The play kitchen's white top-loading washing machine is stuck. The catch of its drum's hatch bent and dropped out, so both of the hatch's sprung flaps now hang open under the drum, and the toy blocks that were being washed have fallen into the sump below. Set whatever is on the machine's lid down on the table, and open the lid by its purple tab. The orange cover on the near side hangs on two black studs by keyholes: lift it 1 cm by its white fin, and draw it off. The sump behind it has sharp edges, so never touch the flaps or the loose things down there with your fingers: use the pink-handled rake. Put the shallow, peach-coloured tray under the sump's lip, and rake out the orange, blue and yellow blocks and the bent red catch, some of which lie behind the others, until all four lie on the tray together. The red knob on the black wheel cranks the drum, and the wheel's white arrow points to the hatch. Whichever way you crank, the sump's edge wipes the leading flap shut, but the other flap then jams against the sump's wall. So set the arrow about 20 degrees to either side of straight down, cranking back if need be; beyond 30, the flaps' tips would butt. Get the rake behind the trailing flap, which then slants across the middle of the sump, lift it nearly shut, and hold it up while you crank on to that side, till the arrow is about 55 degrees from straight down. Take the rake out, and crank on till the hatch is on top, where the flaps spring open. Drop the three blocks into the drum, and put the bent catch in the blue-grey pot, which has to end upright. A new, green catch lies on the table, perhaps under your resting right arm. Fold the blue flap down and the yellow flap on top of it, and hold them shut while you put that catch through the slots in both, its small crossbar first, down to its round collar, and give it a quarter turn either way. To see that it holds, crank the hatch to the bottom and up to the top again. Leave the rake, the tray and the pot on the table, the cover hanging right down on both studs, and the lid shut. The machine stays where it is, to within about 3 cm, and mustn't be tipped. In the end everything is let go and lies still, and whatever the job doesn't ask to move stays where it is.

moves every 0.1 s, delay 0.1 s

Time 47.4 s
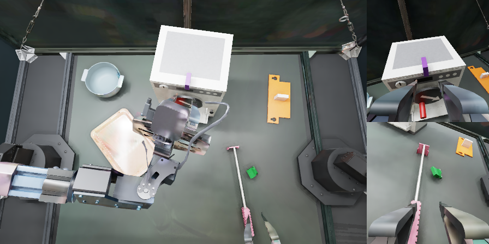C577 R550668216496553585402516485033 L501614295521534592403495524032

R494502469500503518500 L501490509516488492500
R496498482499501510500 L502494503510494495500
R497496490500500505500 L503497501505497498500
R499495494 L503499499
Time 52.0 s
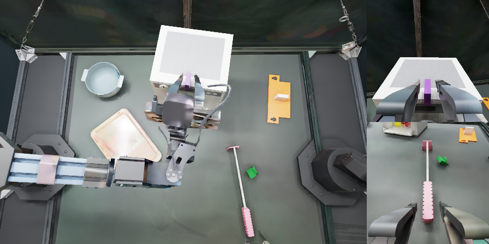C577 R548669208489551585401500488033 L503613306514519597401500514017

L499502502500500501490
L499502502500500501492
L499502502500500501494
L499502502500500501495
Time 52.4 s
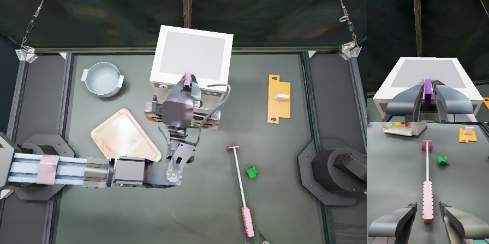C577 R548669208489551585401500488033 L503613306513519597401500514009

L500503501500500501495
L499502502500500501504
L499502502
L499503501
L499503502
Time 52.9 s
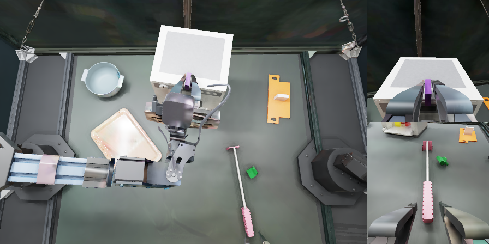C577 R548669208489551585401500487033 L503613306513519597401500514009

L499503502
L499502502
L499503502
L499502501
L499502502
L499502502
L500503501
L499503502
L499503502
L500502501
L500503501
L499502502
L499502502
L499503502
L499503502
L500503501
L499502502
L499503502
L499499502
L499495502
L499486503497501501500
L499477505495501501500
L499466509493501499500
L500459512493501498500
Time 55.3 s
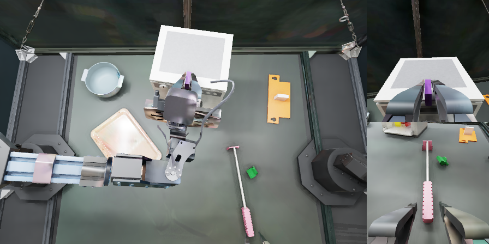C577 R548669208489551585401500487033 L503610307513525596401496515009

L501456517493502496500
L501456519492503496500
L502457523492504495500
L502460525492504495504
